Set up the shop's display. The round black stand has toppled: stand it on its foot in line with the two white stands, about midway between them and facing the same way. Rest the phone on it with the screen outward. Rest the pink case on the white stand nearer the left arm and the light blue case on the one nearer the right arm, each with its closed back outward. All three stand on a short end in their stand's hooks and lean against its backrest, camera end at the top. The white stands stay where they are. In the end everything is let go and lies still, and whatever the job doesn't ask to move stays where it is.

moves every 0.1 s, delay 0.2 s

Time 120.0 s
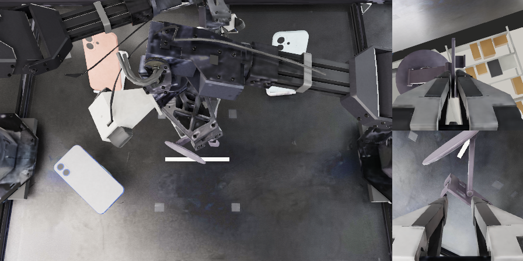C574 R498646293517598490452517586027 L506659306505562422593469481003

R475495475512497512500 L492497521513506483497
R473504469515496512500 L492497521513506483497
R473507469517496513500 L492497521513506483497
R473511470517496514500 L492497520514507483497
R474515472518497514500 L492497521514507483497
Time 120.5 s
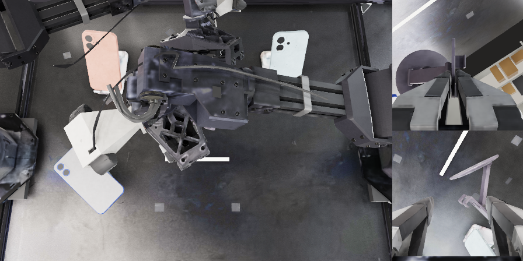C574 R489640286499600507448494585049 L504660314515573433579451464003

R477516474518497514500 L492497520514507483497
R479516474518496514500 L492497521514506483497
R481518475518496514500 L493498522514506483497
R481521476519496514500 L493498522514507483497
R483523477519495514500 L493499521514507484497
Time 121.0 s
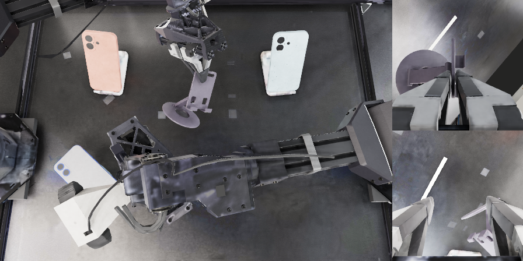C574 R478648275479593531449462577049 L502659322528580446558442443003

R485524477518494514500 L493499521514507484497
R487529478518494514500 L493500520514507484497
R488531479518494513500 L493500521515506484497
R489535480518493513500 L494501520515506484497
R490538483519493512500 L494502520515507484497
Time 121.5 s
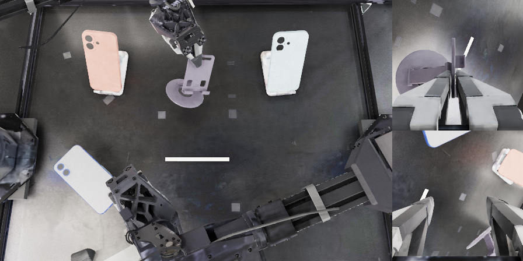C574 R471657266459575552457434561049 L500659331542581459534444424003

R493541484519492511500 L494504518514507485497
R495541486520491511500 L494506519514506485497
R496538488519491511500 L494509515512505487497
R497536489516491509500 L495511511510504489497
R497530490513492507500 L495511507507503492497
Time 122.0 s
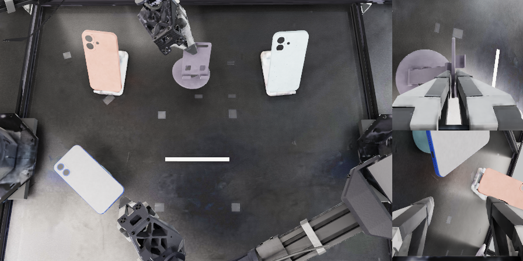C574 R467669261441550563468414539049 L499661339556577471510458410003

R499521492509494503500 L496512504504501495497
R501514495506496501500 L496512503502500497497
R502510496503497500500 L496512502501500498497
R502510497502498499500 L496511502501500498497
R501509496 L496513502
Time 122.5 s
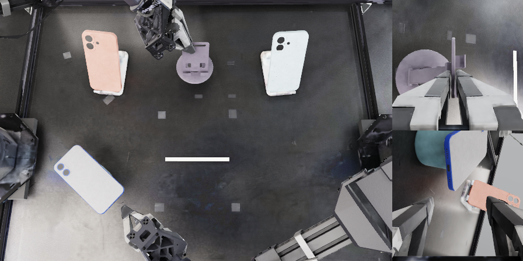C574 R466676259433537565474407526049 L498665341563574474501466406003

R502509496 L496515502501499500497
R501507496 L497516502501500500497
R501505497 L496516502
R501503499 L496514501
L496511500
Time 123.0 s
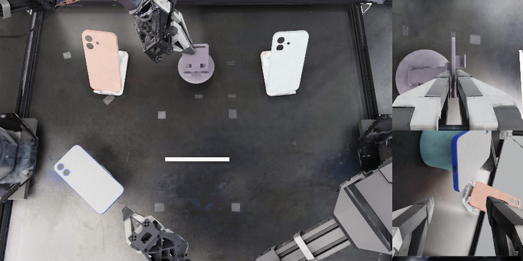C574 R466677258432537564473407524049 L498667341565572476498469405003

L496510501
L496510501
L496510501
L497508500
L498505500
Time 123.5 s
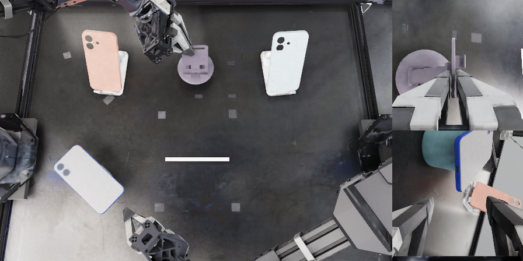C574 R466678258432537564472407524049 L498669341564572475499469405003

hold
hold
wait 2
L500503500
L500506501
L499507500
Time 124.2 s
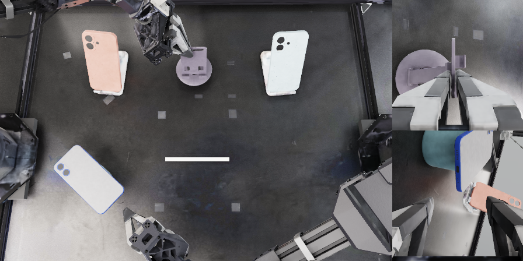C574 R466678258432537564472407524049 L497670342564573475499468405003

L500507499
L500508500
L500508499
L499508499
L500508499
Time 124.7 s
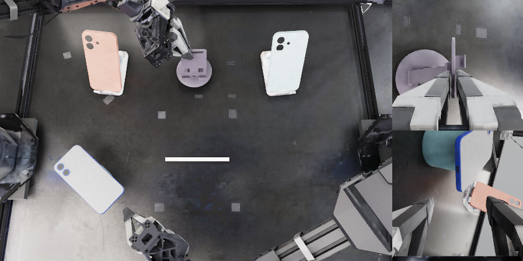C574 R466678258432537564472407524049 L497673342564573475499469405003

L500508499
L500507499
L500508499
L500506499
L500506499
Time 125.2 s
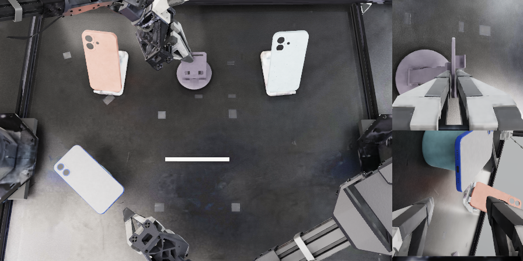C574 R466678258432537564472407524049 L497677342564573476499469405003

L499506499
L500505499
L499504499
L499504498
L500500500500500500497
